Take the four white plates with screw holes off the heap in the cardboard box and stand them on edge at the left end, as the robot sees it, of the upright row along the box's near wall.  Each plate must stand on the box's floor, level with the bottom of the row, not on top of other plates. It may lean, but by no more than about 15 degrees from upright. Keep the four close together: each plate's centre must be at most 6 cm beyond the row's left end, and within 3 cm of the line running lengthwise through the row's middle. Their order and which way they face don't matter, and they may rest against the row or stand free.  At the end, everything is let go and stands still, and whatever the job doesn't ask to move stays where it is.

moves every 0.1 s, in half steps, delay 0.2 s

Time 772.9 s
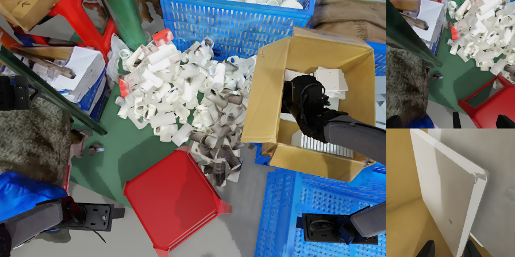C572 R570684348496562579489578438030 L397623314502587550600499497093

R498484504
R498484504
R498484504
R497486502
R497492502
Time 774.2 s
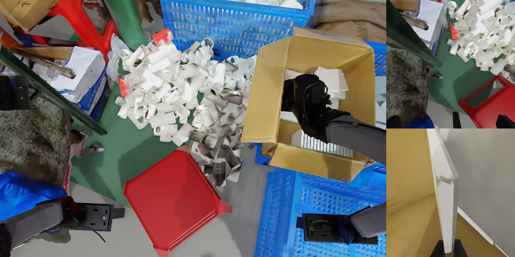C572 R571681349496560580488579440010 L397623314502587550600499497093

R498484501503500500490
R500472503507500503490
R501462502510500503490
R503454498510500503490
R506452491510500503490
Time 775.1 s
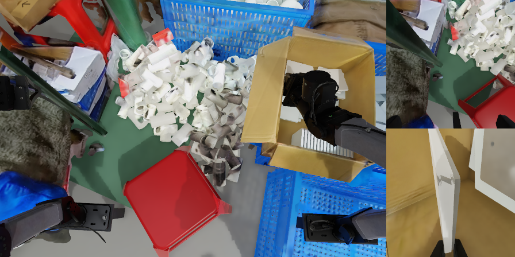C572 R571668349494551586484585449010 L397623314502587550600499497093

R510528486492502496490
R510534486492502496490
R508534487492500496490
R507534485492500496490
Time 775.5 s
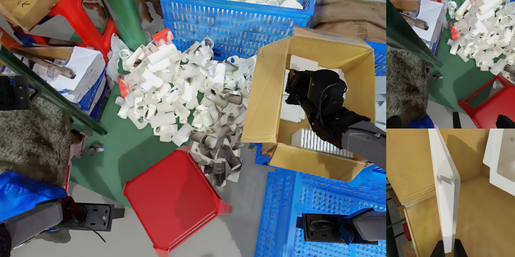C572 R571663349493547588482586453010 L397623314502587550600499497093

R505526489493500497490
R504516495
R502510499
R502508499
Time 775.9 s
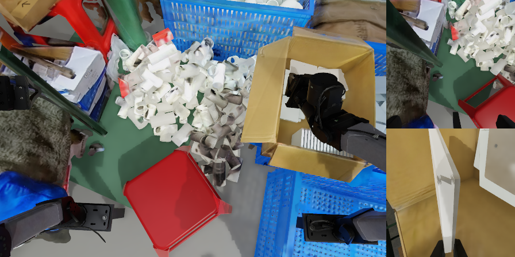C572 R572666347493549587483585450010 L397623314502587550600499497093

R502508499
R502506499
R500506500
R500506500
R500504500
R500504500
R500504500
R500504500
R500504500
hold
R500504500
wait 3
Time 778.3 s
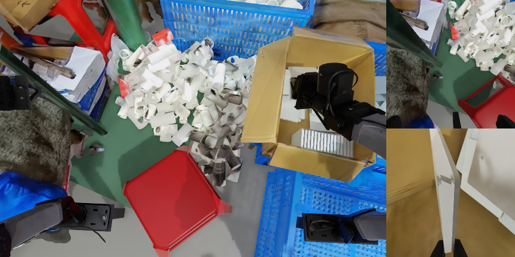C572 R574668345484566573505575434010 L397623314502587550600499497093

R494468443468450476490
R494474440468448476490
R496482436465448476490
R497494434464450477491
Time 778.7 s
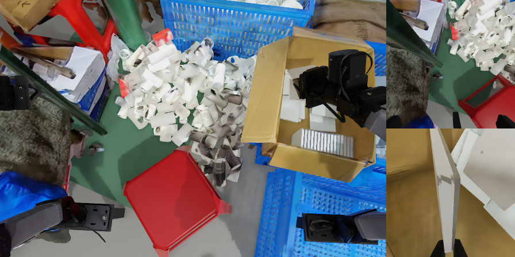C572 R573663341477577560527564428010 L397623314502587550600499497093

R498502428461450476490
R497506424461452476490
R497502421463452475491
R496502419464452477491
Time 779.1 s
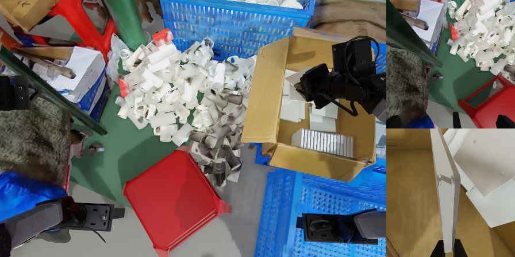C572 R573662335474586543549550429010 L397623314502587550600499497093

R494502416464450477491
R492504413462450478491
R488504408462448478491
R488504405462450478491
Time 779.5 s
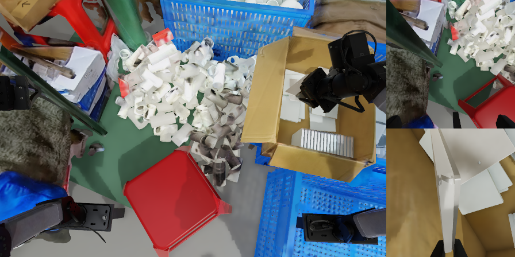C572 R573663327478594526567534434010 L397623314502587550600499497093

R492504403462450478491
R495504403463452475491
R498504405464452474491
R504504406463452472491
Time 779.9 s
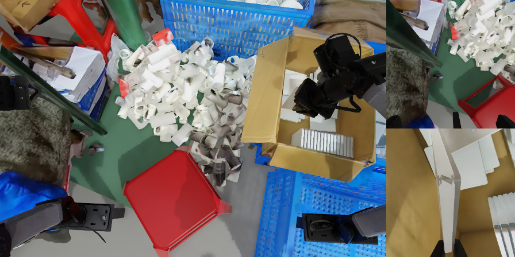C572 R570665317482598507583519448010 L397623314502587550600499497093

R512504413465456471491
R516498430471466474491
R521496436474470477491
R521492443476474477491
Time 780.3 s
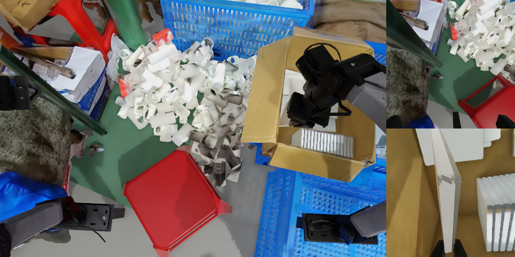C572 R568668308491599490593505465010 L397623314502587550600499497093

R520492446476476477491
R518492450478478479491
R518490453479484481491
R517490456481488484491
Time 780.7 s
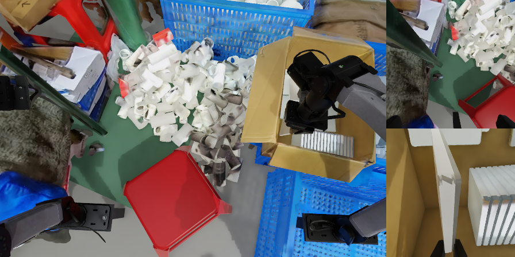C572 R568670303498598483597498475010 L397623314502587550600499497093

R517490456482488486491
R516492454482490486491
R517494456482490486491
R519494457484492484491
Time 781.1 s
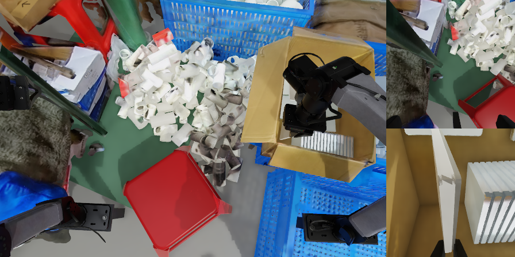C572 R568671301501598480598495479010 L397623314502587550600499497093

R520494459484492484491
R521494458484494484491
R522494459482494486491
R522492459482494486491
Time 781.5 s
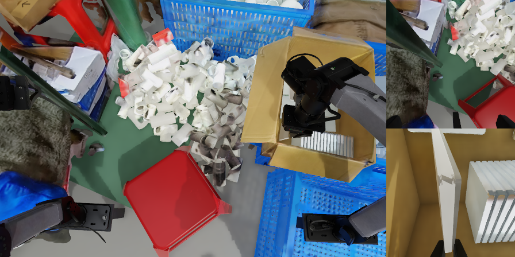C572 R568671301501598480598495480009 L397623314502587550600499497093

R520492463485494486491
R517494468487496489491
R514496478490498493491
R510496486492500496491
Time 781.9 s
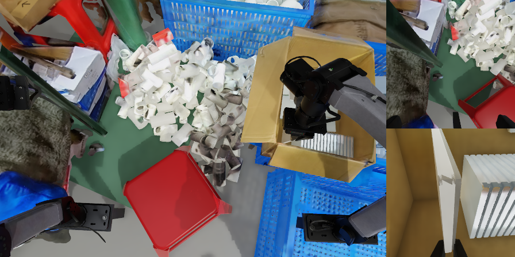C572 R569670298505597476598490482009 L397623314502587550600499497093

R505498494
hold
hold
hold
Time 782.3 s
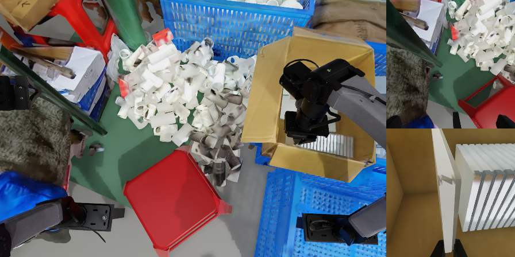C572 R570670295508596472598487484009 L397623314502587550600499497093

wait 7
R502506496497502502491
R504512492492504503491
R506516488490504503491
R508520484488506504491
R507520483487506502491
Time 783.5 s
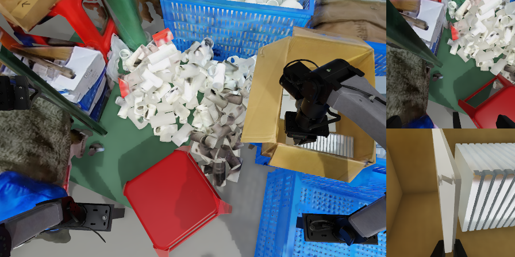C572 R571670295509595472598486484009 L397623314502587550600499497093

R506518484490504503491
R504516485490504503491
R502514486491504501491
R503512490492506503491
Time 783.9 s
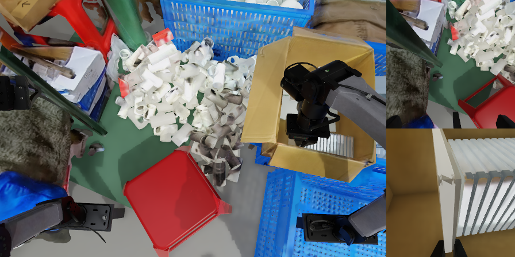C572 R573673293510594467597484484009 L397623314502587550600499497093

R501510492493506505491
R500508493495506503491
R497506492495504503491
R495506493496504505491
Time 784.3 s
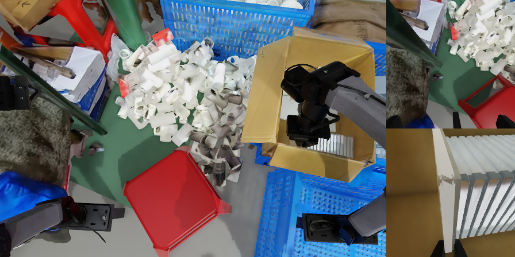C572 R574674293510593465597483483009 L397623314502587550600499497093

R495506493496504505491
R495506493496504505491
R495504493
R496502498
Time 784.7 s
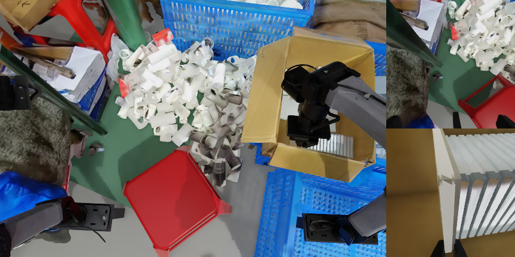C572 R574674292510593464597483483009 L397623314502587550600499497093

R497502502
R498500504
R498500504
R498500504
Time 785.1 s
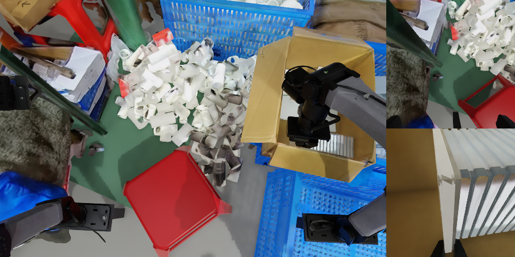C572 R573674291508592463597484482009 L397623314502587550600499497093

hold
hold
hold
hold
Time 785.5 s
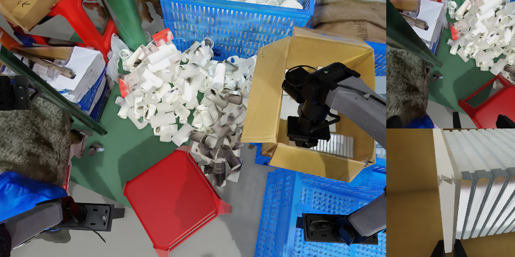C572 R573674292508593463597485482009 L397623314502587550600499497093

hold
R500498500502500499537
R500496500502500499537
R500492500503498500526
R500490500504498502500
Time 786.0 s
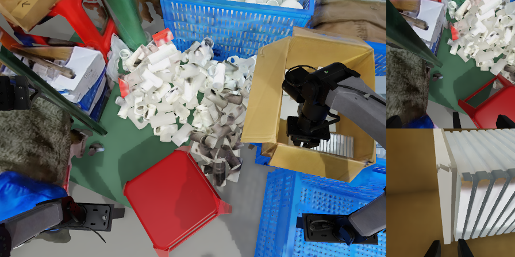C572 R573674292508593463597485482031 L397623314502587550600499497093

R500476503511500505500
R501462504517500507500
R503454518527490510500
R508454531535482512500
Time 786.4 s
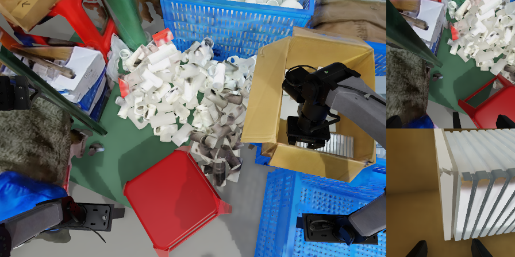C572 R573674292507593464597485482044 L397623314502587550600499497093

R513462542538468505500
R520470552538460498500
R528474559536454489500
R528472563537450486500
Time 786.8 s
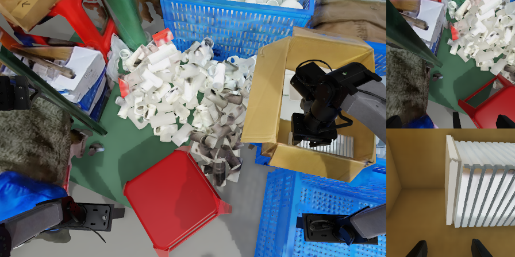C572 R573668294504597476599493488044 L397623314502587550600499497093

R530470569537448483500
R531464574540446484500
R531462578542446483500
R531462578542446480500
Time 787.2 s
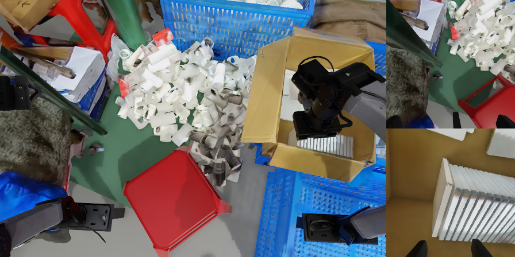C572 R577668300513598487599488509044 L397623314502587550600499497093

R533464580542446480500
R536470578541446478500
R538476574540448476500
R540480572539448475500
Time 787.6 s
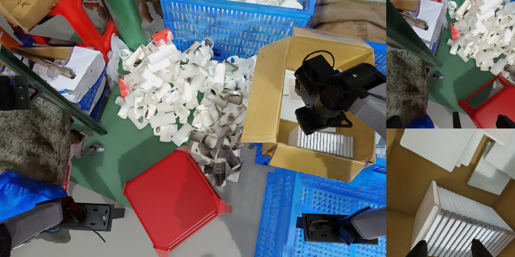C572 R580665308520598506593480532044 L397623314502587550600499497093

R536480575540448476500
R533478577541448478500
R529476578541448478500
R525476580541448478500
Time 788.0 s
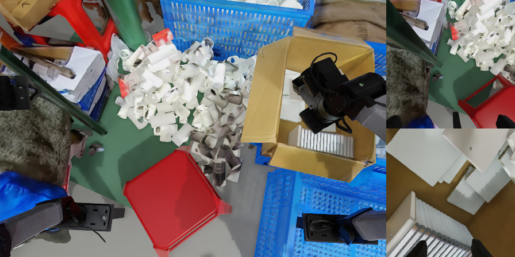C572 R585667313525595521580468551044 L397623314502587550600499497093

R522478578539446479500
R519478575539446482500
R517480572537446483500
R511480571536444484500
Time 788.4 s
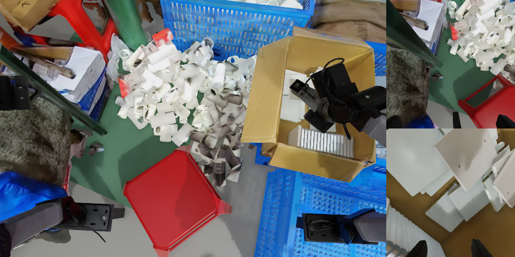C572 R590669319524590536562457566044 L397623314502587550600499497093

R502488568532442487500
R494492563528440487500
R488498558525442490500
R484500556521442492500
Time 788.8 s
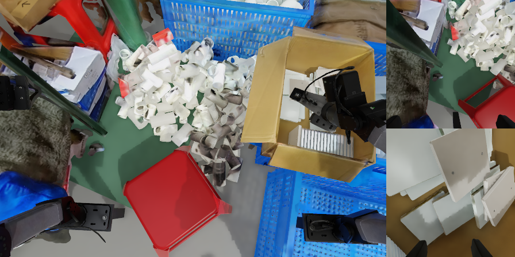C572 R594673323520586547539449576044 L397623314502587550600499497093

R483488549522458496500
R484490546520466498500
R483494542517472500500
R486500539516476501500
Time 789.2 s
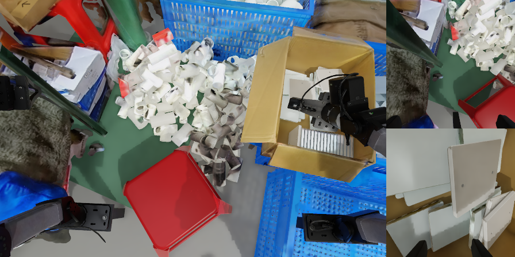C572 R594678326512584552518446583044 L397623314502587550600499497093

R488500535514482502500
R490502534513488501500
R491500536512492503500
R492500537512496503500
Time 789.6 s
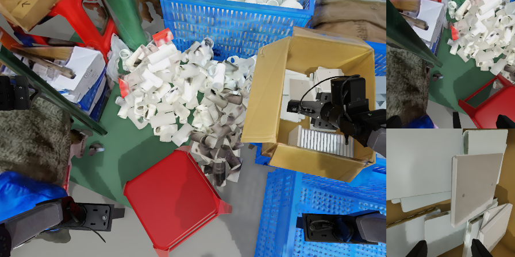C572 R593680328508584554509445583044 L397623314502587550600499497093

R494502536512496503500
R494500536512498503500
R494496533512498503500
R495492531512498503500
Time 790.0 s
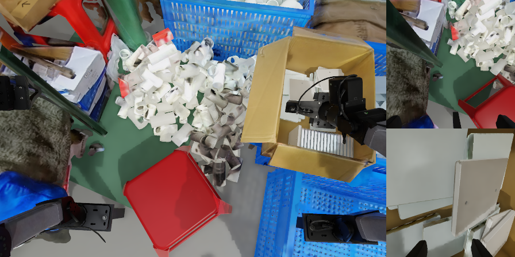C572 R593682329507584554507446584044 L397623314502587550600499497093

R495486528512498503500
R494486526512500503500
R494486526512500503500
R494486526512500503500
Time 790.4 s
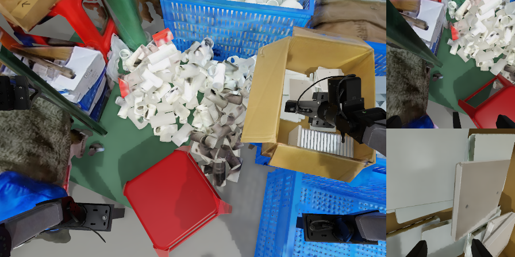C572 R593683330506584554506446584044 L397623314502587550600499497093

R495486523512500503500
R496488518510500503500
R498492511507500503500
R499496506
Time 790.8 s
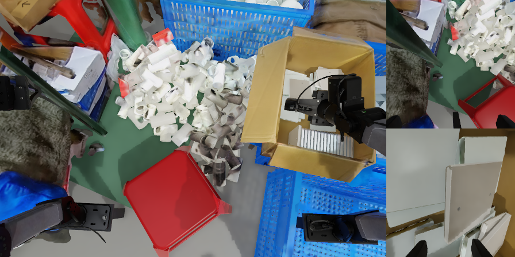C572 R592682332506582557507443582044 L397623314502587550600499497093

hold
hold
hold
hold
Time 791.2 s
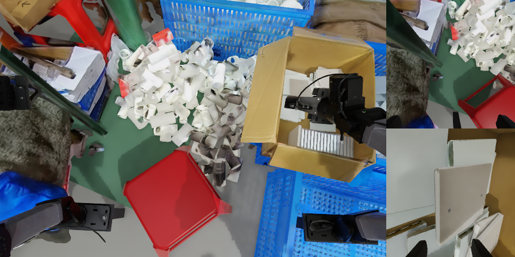C572 R592681333505580559507441580044 L397623314502587550600499497093

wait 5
R505514504494502499500
R510526510492502499500
R508524511492502499500
R506512518
R499496526502500499500
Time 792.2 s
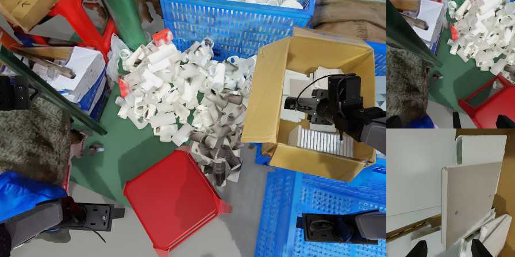C572 R593685333506583556508444582044 L397623314502587550600499497093

R499492533502500499500
R497492537
R498492536502502499500
R499496530
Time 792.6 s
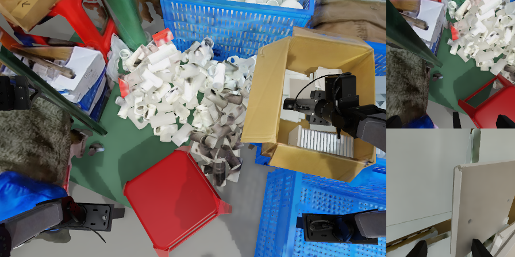C572 R594688334507585553508447584044 L397623314502587550600499497093

R500496524
R502494523
R502494523
R501494522
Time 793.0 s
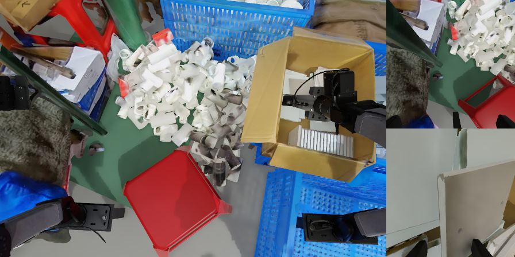C572 R593689337507584553508446584044 L397623314502587550600499497093

R500494517
R499492513
R499492513
R499492513
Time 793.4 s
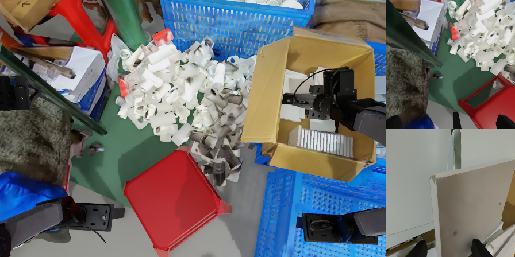C572 R594689338507584553509446584044 L397623314502587550600499497093

R499492513
R500494510
R501494504
R501494502
R502496499
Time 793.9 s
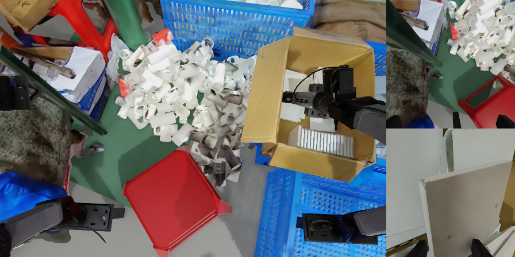C572 R593689339507584553509446584044 L397623314502587550600499497093

hold
hold
hold
hold
